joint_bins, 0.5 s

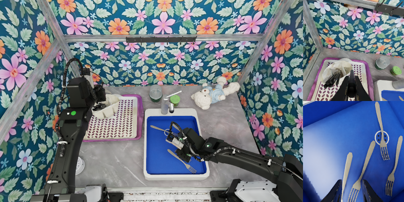R joints 49 75 45 -28 2 -11, 212 -66 91, 35 37 -86, 85 -52 12, 33. L joints 2 72 79 -30 2 -7, 398 308 365, 92 -2 -39, 4 -99 13, 10. Camera -109 70 892, 63 0 -78, -1 -100 -1

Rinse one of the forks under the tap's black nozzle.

130 139 138 108 126 149 91 138 140 127 138 128 133 0
